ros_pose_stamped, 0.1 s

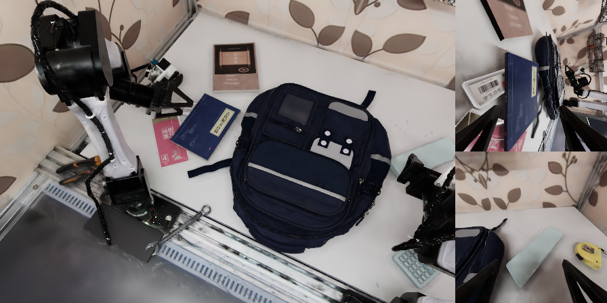R 360 -297 94, 96 5 -28, 3 -100 -8, 93. L 272 330 72, 40 -80 -45, -12 -53 84, 92. Camera -122 2 706, 44 22 -87, 43 -90 0
right_pose: {position: {x: 0.3596, y: -0.2971, z: 0.0936}, orientation: {x: -0.799, y: 0.012, z: -0.600, w: 0.043}}
right_gripper: {position: 0.0932}
left_pose: {position: {x: 0.2720, y: 0.3300, z: 0.0722}, orientation: {x: 0.849, y: 0.049, z: 0.208, w: 0.484}}
left_gripper: {position: 0.0915}

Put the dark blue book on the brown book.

right_pose: {position: {x: 0.3597, y: -0.2970, z: 0.0938}, orientation: {x: -0.799, y: 0.012, z: -0.600, w: 0.043}}
left_pose: {position: {x: 0.2730, y: 0.3218, z: 0.0586}, orientation: {x: 0.849, y: 0.048, z: 0.210, w: 0.482}}
left_gripper: {position: 0.0925}
